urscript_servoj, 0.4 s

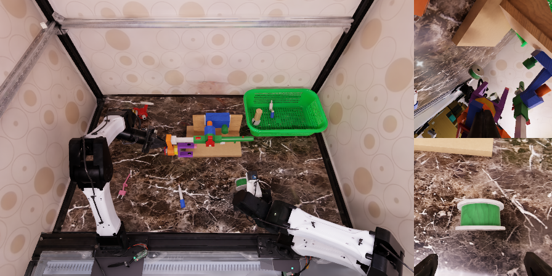R joints 66 51 26 -37 33 46, 178 -175 78, 65 7 -76, 10 -99 0, 89. L joints 0 121 89 -69 65 -29, 375 158 126, -5 -91 -41, 63 -35 69, 0. Camera -89 -15 912, 53 0 -85, 0 -100 0
servoj([1.1534, 0.8883, 0.4467, -0.6493, 0.5774, 0.8044]) # right
rq_move(4) # right
servoj([0.0056, 2.1056, 1.5593, -1.2053, 1.1403, -0.5116]) # left
rq_move(255) # left

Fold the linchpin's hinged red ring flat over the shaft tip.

rq_move(3) # right
servoj([0.0054, 2.1281, 1.4980, -1.1406, 1.1400, -0.5134]) # left
rq_move(254) # left
